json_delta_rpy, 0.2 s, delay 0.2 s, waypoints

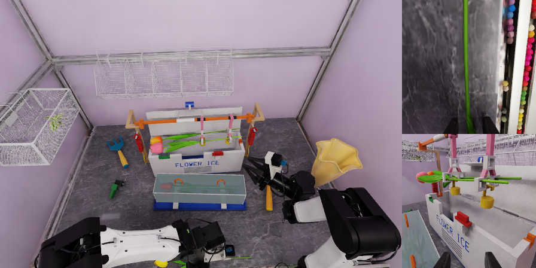R 344 -177 187, 62 78 9, 78 -62 0, 35. L 83 4 18, -2 -21 -98, -100 2 2, 26. Camera -62 11 809, 67 -3 -74, -5 -100 -1

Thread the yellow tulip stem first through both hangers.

{"right": {"position": {"x": 0.4, "y": -0.3, "z": 0.6}, "rotation": {"roll": 0.0, "pitch": 0.0, "yaw": -0.3}, "grip": 0.39}, "left": {"position": {"x": 2.6, "y": -3.0, "z": -4.0}, "rotation": {"roll": -0.1, "pitch": -1.0, "yaw": 0.4}}}
